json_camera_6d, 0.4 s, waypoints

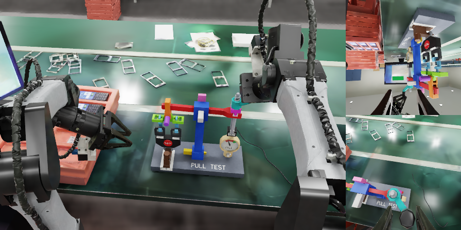R 192 -59 734, -7 1 100, 100 -6 7, 34. L -117 59 769, 81 35 48, -16 -65 74, 36. Camera 730, 0 -76 -64
{"right": {"position": [0.192, -0.059, 0.734], "rotation": [-0.058, -0.998, 0.009, 0.996, -0.058, 0.067], "gripper": 0.034}, "left": {"position": [-0.117, 0.059, 0.769], "rotation": [-0.567, 0.676, 0.471, -0.158, -0.650, 0.743], "gripper": 0.036}}

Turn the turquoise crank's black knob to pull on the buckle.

{"right": {"position": [0.195, -0.053, 0.737], "rotation": [-0.047, -0.998, 0.030, 0.997, -0.045, 0.061], "gripper": 0.034}, "left": {"position": [-0.117, 0.059, 0.769], "rotation": [-0.567, 0.676, 0.471, -0.158, -0.651, 0.743], "gripper": 0.036}}
